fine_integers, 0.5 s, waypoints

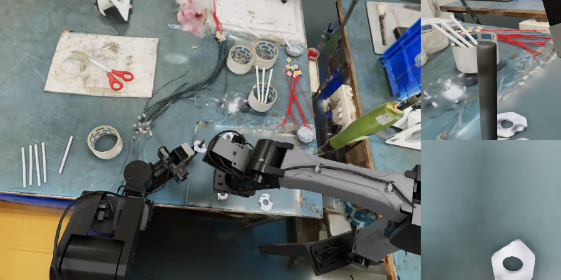R 248 -12 69, 9 10 -99, -37 -92 -12, 46. L 356 45 92, 39 -92 -5, -92 -38 -13, 7. Camera 128 152 744, 35 -22 -91, -26 -96 13
24799,-1204,6894,-29714,5710,-1025,4648,35562,4458,9190,14985,-11472,15555,662

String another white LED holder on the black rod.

23558,-1412,1094,-31186,5260,145,4540,35563,4457,9193,14985,-11472,15555,0
